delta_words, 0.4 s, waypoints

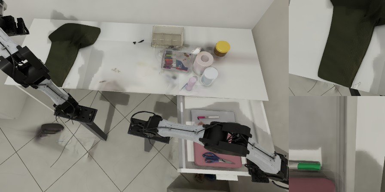R 509 898 17, 17 98 2, -5 3 -100, 0. L -546 558 541, -7 90 43, 98 -1 18, 95. Camera 877, 0 91 41, 100 0 0

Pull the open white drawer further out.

R left 6 down 3 near 2 tipnear 1 cw 1 tipleft 1 L right 0
